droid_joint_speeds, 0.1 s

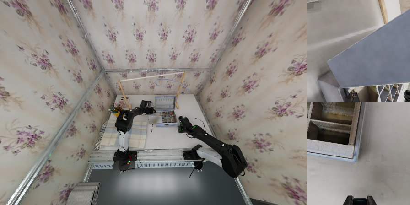R joints 27 61 30 -31 8 15, 230 -211 59, 48 9 -87, 18 -98 0, 17. L joints -20 118 73 -6 42 -27, 420 32 66, 22 -78 -58, -25 -62 74, 0. Camera -124 59 886, 64 -1 -77, -2 -100 0

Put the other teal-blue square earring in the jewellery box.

[0.38, 0.69, 0.85, -0.18, 0.23, 0.46, 0.88, 0.00, 0.00, 0.00, 0.00, 0.00, 0.00, 1.00]
